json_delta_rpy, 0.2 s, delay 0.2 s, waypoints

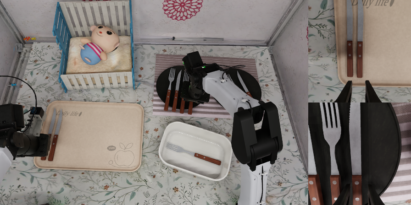R 444 -177 36, 21 -4 -98, -20 -98 0, 29. L 234 344 91, 27 0 -96, -4 -100 -1, 22. Camera 5 0 858, 45 -3 -89, -1 -100 3

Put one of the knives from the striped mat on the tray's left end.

{"right": {"position": {"x": 2.0, "y": -0.3, "z": 1.9}, "rotation": {"roll": -0.8, "pitch": -0.7, "yaw": 0.4}}, "left": {"position": {"x": -4.7, "y": -0.9, "z": 0.0}, "rotation": {"roll": -0.1, "pitch": 1.4, "yaw": 0.1}, "grip": 0.23}}
